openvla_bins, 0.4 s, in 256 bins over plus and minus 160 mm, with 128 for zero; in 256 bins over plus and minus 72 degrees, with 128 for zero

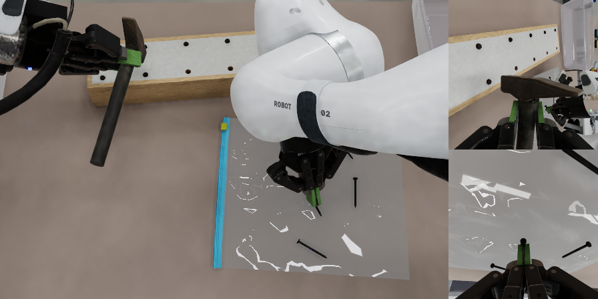R 138 73 898, 19 78 60, 91 -37 19, 2. L -143 -132 867, 82 10 56, 57 -22 -79, 23. Camera 854, 0 -45 -89

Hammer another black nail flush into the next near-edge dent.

128 124 120 129 128 128 1 128 128 128 128 128 128 0
